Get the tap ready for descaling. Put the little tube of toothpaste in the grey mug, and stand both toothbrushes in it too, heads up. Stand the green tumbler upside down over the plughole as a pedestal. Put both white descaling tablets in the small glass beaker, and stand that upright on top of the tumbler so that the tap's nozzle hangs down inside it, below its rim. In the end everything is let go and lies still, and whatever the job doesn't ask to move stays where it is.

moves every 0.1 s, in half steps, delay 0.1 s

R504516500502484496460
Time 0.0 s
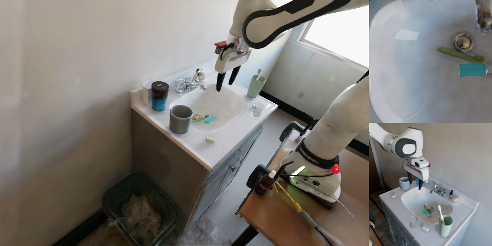C542 R558608434499600497567503575090e642491368

R510532498504468490460
R514548499507454486469
R512556499507448486488
R510558500505444486500
R510558502505444486500
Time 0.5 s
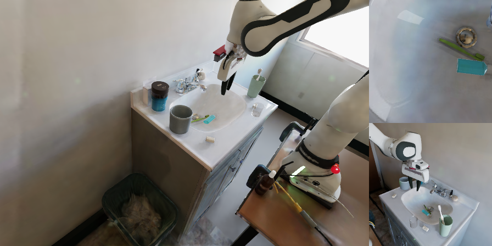C542 R561614433506600500550497586047e640491370

R506556506505442484500
R504556508503442484500
R498554510501442484500
R493552512499444484500
R487550517499444484500
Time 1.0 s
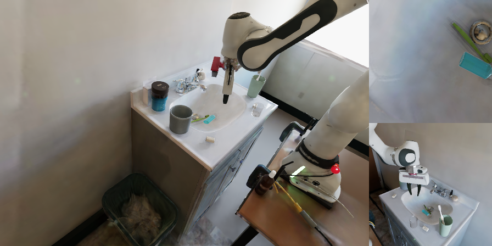C542 R564624433517598505518492598046e634492376

R481548521497444482500
R473546527497444482500
R468546530495444482500
R464546532493444480500
R464544534491446480500
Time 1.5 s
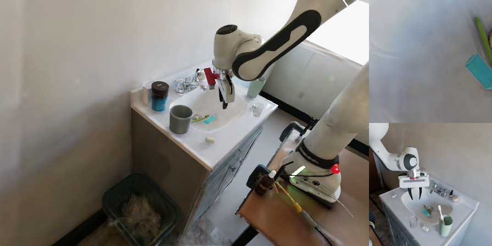C542 R563633436526596511483493598046e626494384

R462544536489446477500
R464542538489448475500
R464540540489448473500
R462540540489448471500
R464538538487452473500
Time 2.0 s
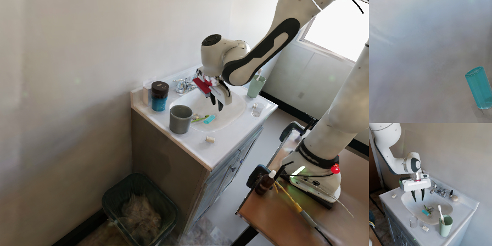C542 R559641441534593515452503588046e616499394

R466534536489456475500
R468528532489464477500
R475518525493474484500
R477512521495478486500
R481508521495480488500
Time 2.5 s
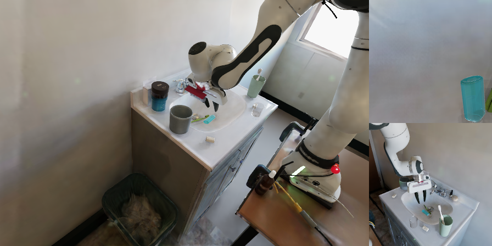C542 R556647446541589518435515574046e608505401

R483508519495480488500
R483508521495480488500
R481510519497480488500
R483508517497482488500
R485504513498488492500
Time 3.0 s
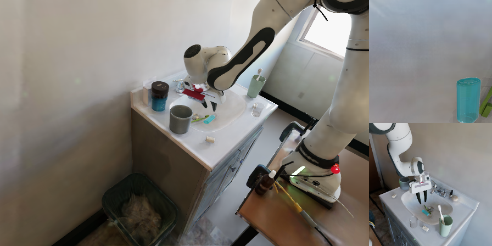C542 R554649448544588519428521566046e605507404

R487500511498492494500
R489496511500496496500
R492494510500496496500
R492494510
R492496508
